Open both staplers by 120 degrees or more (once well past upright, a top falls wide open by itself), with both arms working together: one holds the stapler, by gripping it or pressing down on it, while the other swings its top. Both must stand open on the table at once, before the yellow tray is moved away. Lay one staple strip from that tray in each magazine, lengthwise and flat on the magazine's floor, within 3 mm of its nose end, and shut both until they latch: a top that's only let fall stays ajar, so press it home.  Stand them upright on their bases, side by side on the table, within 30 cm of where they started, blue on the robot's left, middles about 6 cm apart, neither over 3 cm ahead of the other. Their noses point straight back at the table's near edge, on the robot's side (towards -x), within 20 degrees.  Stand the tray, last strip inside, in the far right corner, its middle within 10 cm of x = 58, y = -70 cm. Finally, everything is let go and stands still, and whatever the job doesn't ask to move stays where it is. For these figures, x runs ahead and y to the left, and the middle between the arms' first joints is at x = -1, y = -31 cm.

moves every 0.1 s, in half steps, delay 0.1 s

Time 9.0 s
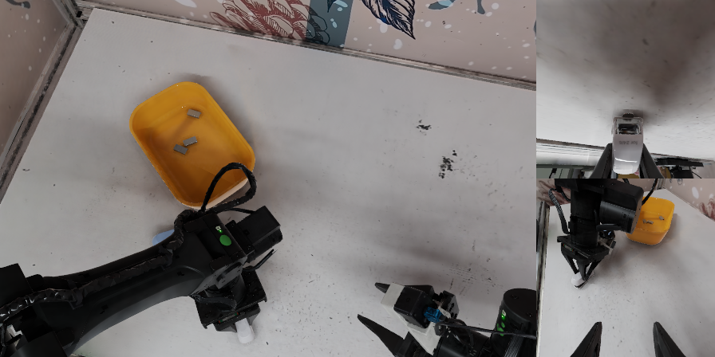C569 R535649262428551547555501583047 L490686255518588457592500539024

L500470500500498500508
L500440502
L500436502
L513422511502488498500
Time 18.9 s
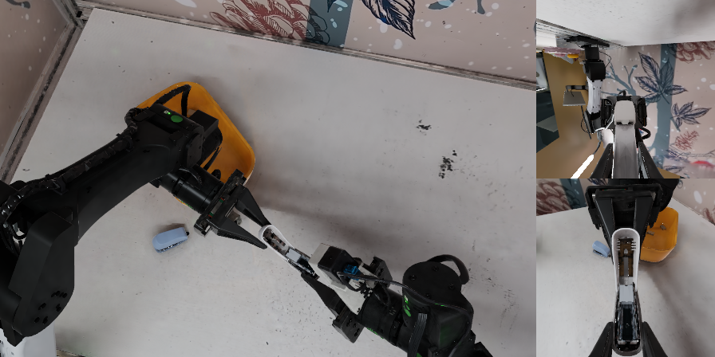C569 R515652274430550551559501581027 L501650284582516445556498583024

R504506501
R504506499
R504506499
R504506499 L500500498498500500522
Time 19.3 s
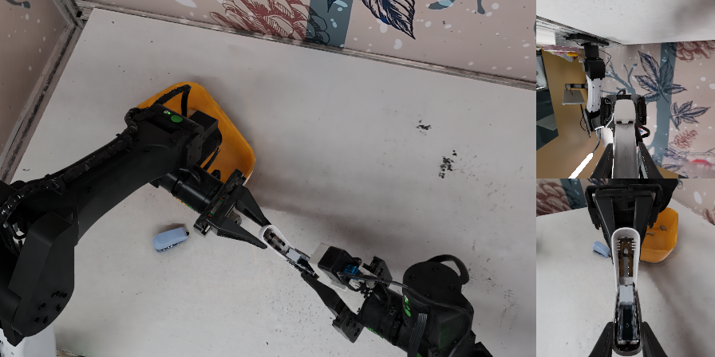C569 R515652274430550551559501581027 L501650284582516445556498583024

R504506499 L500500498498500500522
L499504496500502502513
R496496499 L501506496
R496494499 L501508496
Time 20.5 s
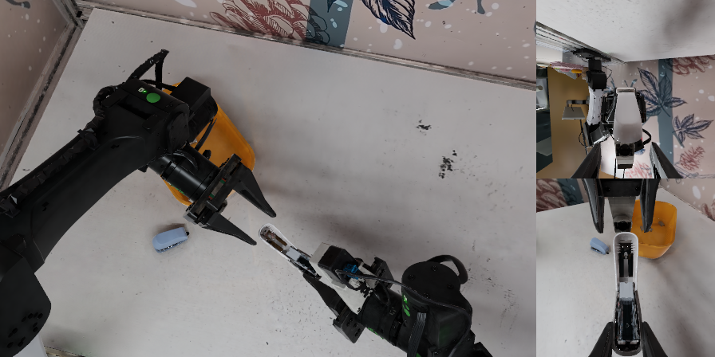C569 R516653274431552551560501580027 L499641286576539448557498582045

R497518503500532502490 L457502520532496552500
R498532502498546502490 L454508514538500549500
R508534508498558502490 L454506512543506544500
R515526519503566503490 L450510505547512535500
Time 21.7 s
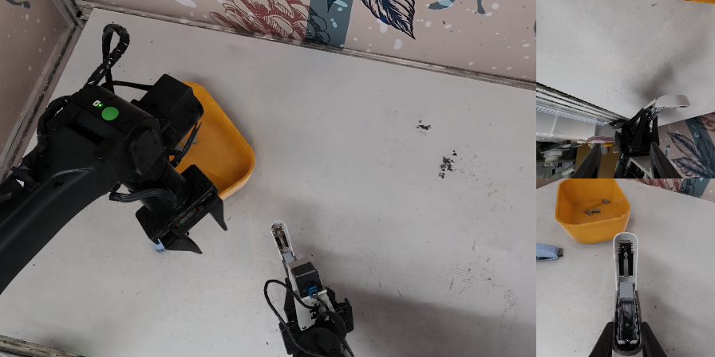C569 R511669272475555580596501530027 L479649283540586469576488564045

R525508521511574502490 L457520510550546520500
R530518516508570500490 L458522514549546518505
R535532509505566495490 L456524514547544516505
R537550502505554493490 L458522514548544514500
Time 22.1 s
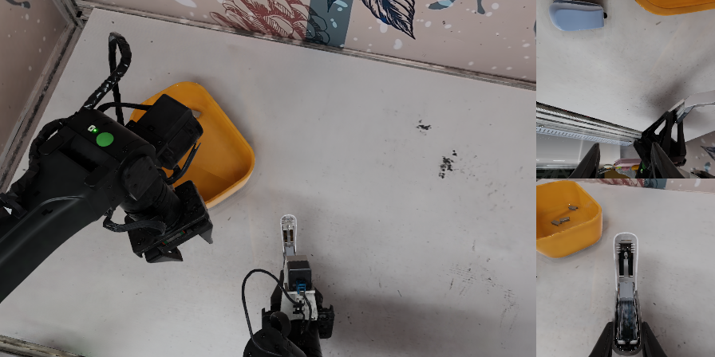C569 R510673275497553585600504501027 L473653281527593476588486545049

R537562500506542490490 L461518517547544510500
R536570496506530488490 L466518520546544506500
R531568499508522490490 L468518523546544504500
R523548501509516494490 L471518525546544502500
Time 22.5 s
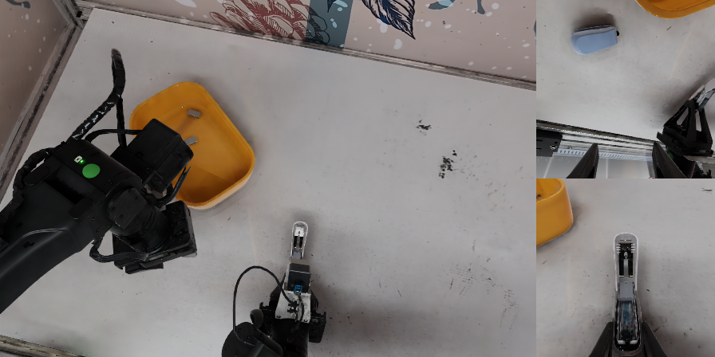C569 R512684275511555583599502485027 L466657278519597485596485525050

R521536501511512493490 L472516529545544498500
R522518499510510492490 L474514530544542496500
R525514494506508488490 L477514534544542494500
R528512490503508485490 L476514538543540492500
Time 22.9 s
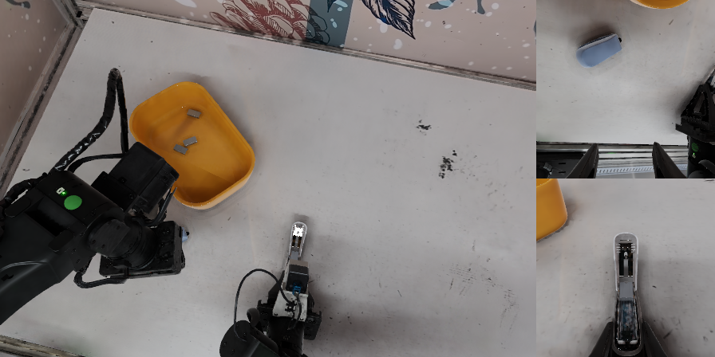C569 R511689277512552584598506483027 L461662276518598493598482503050

R530514489501508485490 L476514540543540490500
R530514489500506484490 L479512542544542488500
R530514489500506484490 L483512541544542484500
R528512490500506484490 L488510540545542482500
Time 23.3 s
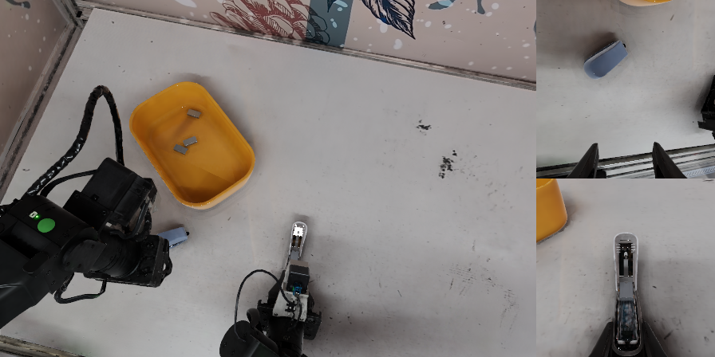C569 R512689276513551585598506481027 L455666276523597501596478482050

R524512490499504486490 L491508541545542480500
R519510492498502490490 L495506542546542477500
R515510493496502493490 L496504546546542475500
R509510494497500495490 L500502545539540475500
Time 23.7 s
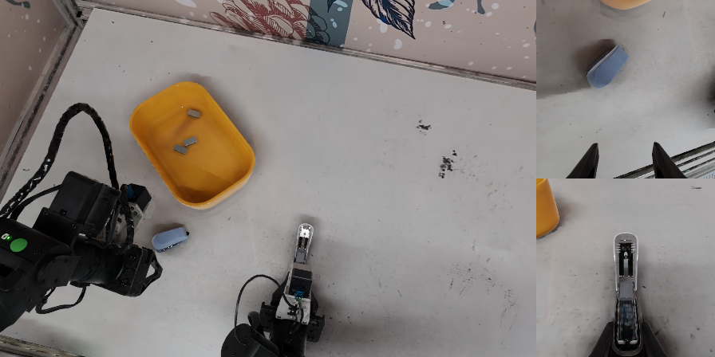C569 R514689276517549586598502479027 L451670277533594507589471464050

R505510495495500495490 L504498544533536474500
R503510495 L507494541527534475500
R501510496 L506498536523532476500
R502510498 L501506533531534475500
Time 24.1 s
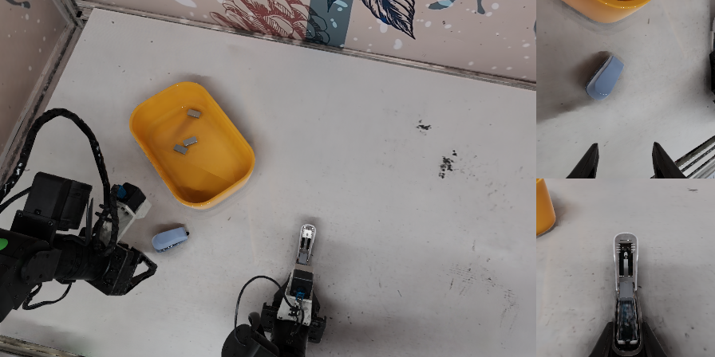C569 R514689276518549585598501479027 L450671279544589508581464453050

R500510498 L497510531541534472500
R500510498 L495510532551536472500
R500508498 L498506537558536475500
R500508498 L499500543566534475500
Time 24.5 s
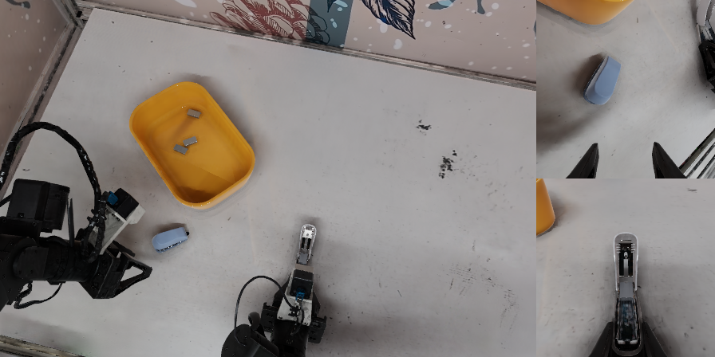C569 R515689276518549585598501478027 L448675279556582509570459442050

R499508496 L497498544569534476500
R499508496 L496496544571532480500
R499508496 L494496544574530481500
R500508498 L499494539561524488500
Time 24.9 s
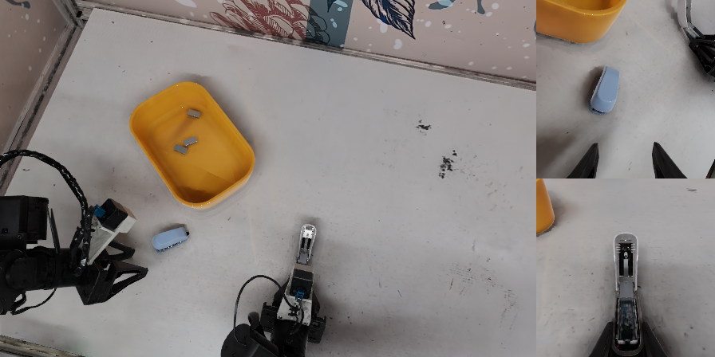C569 R515689276519549585598501478027 L446678281567572519558465426050

R500508498 L498494535557520491500
R498508498 L496490538557520491500
R497508497 L493494534554516492500
R497508497 L493496532554516494500
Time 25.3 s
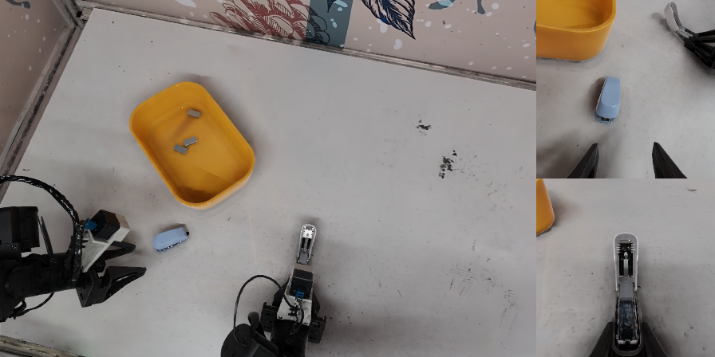C569 R515689276519549585598500478027 L445680282573563526550476417050

R497508497 L492494530558518495500
R500508498 L492494530556516496500
R500508498 L494490528547512498500
R500508498 L497486525537510500500
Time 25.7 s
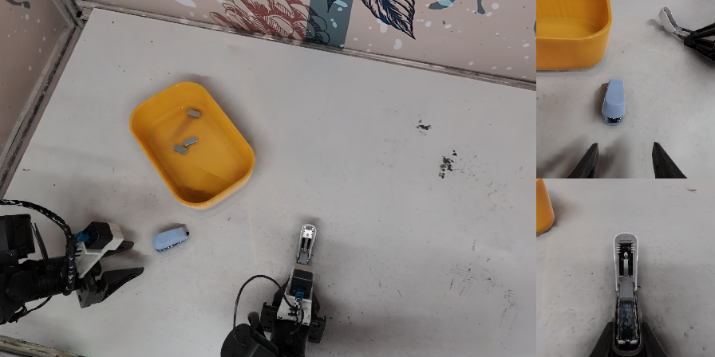C569 R515689276519549585598500478027 L444682283577554532544489411050

R497508497 L497484525529508502500
R497508497 L497488521523504501500
R497508497 L497488521519504502500
R500508498 L497488521519502502500
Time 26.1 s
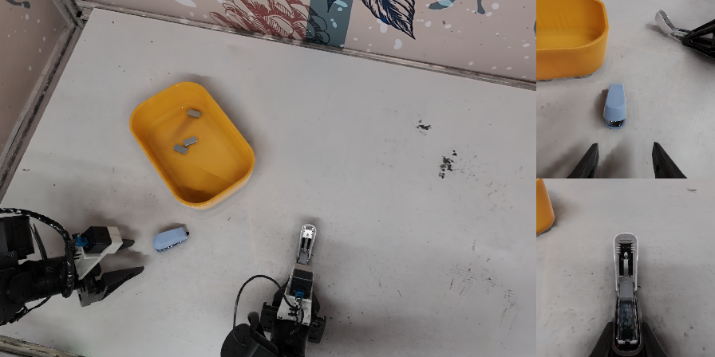C569 R515689276519549585598500478027 L445681284578553533542494410050

R500508498 L498490517515502501500
R499508496 L497494513511502502500
R497508497 L498496509506500501500
R497508497 L499498504
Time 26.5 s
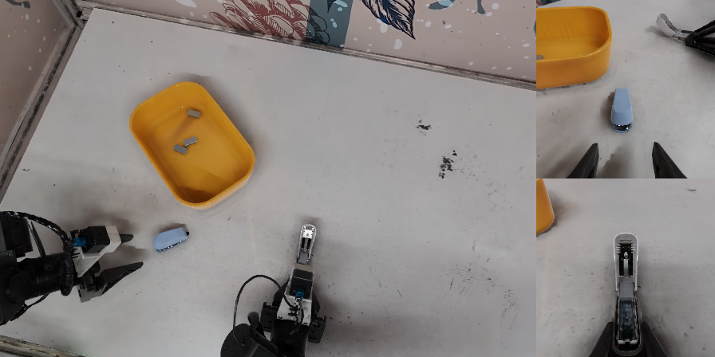C569 R515689276519549585598500478027 L444680286578551536542500409050

R500508498
R499508496
R499508496
R497508497
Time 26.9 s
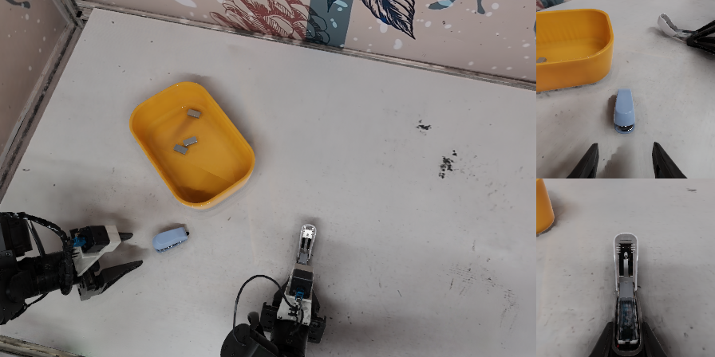C569 R515689276519549585598500478027 L444680287578550537541502409050

R500508498496496501517 L516514509
R500508498496496501517 L533528517
R496484484496496501515 L542542521
R488462474497496503500 L539546526
R490458476 L520530532505492505500
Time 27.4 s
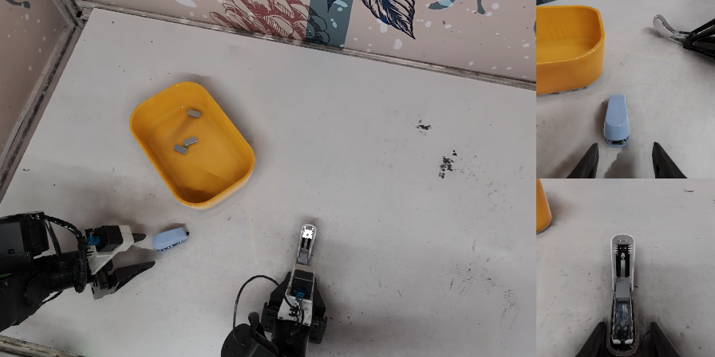C569 R515689275520549585597499478042 L450684287581549533539498408050

R488448476 L509518533508492506500
R486436485508500508500 L502512528508492506500
R486428491511502512500 L504516520506494507500
R481422498516504515500 L503520514504494507500
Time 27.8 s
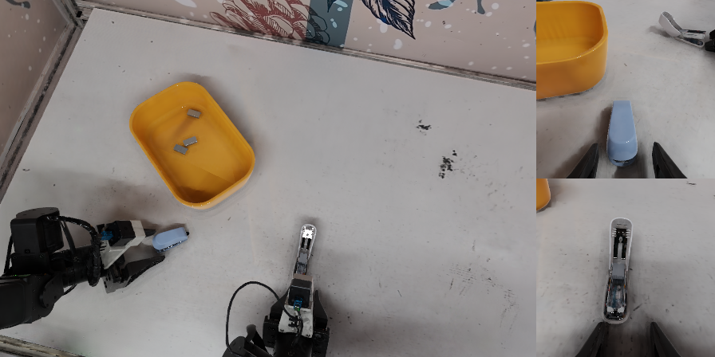C569 R516688269520556581598491482042 L452686290580548535540499408050

R479416507520506518500 L502518510502494508500
R474414512523506521500 L500516510502494508500
R469412517526506523500 L500516508501496506500
R468410520526506525500 L501518506499496506500
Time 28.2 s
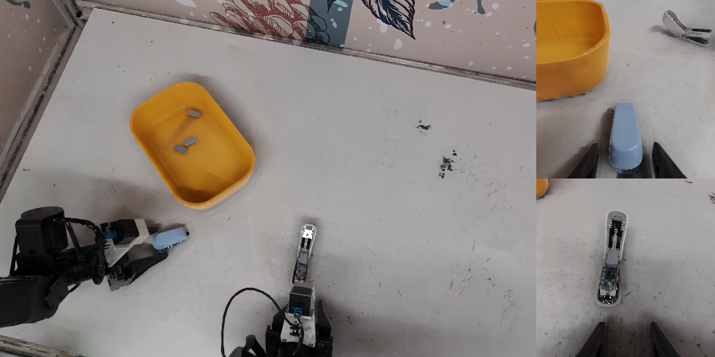C569 R517687265521558579598487483042 L453687291580548536541501409050

R468410520526506525500 L501518506499496506500
R468410520526506525500 L503514505501496506500
R468416523528508524500 L501514504502496508500
R469420525528508524500 L498512502500496508500
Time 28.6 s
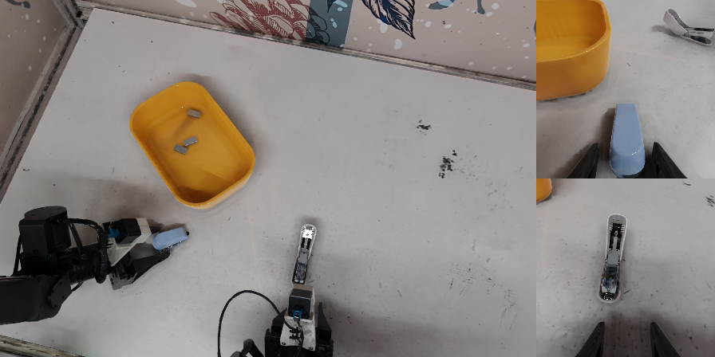C569 R517684264521558578598487484042 L454688292580548536541500409050

R471424527528508524500 L497512503500496508500
R471424527528506524500 L497510503499496506500
R470424529528506524500 L497510503499496506500
R470424529528506526500 L498510502499496506500
